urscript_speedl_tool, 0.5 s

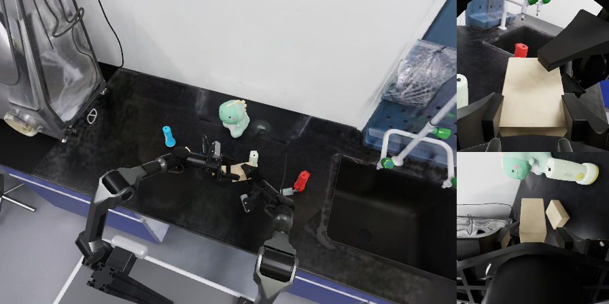R 69 972 513, -51 37 78, 26 93 -27, 71. L 27 975 533, 95 30 -9, 0 -28 -96, 56. Camera 1154, 0 84 54, 100 0 0

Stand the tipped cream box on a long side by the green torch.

speedl(in_tool([0.001, 0.001, 0.000, 0.00, -0.01, 0.00]), a=5) # right
rq_move(47) # right
speedl(in_tool([-0.002, -0.001, 0.001, 0.01, -0.01, 0.01]), a=5) # left
rq_move(120) # left
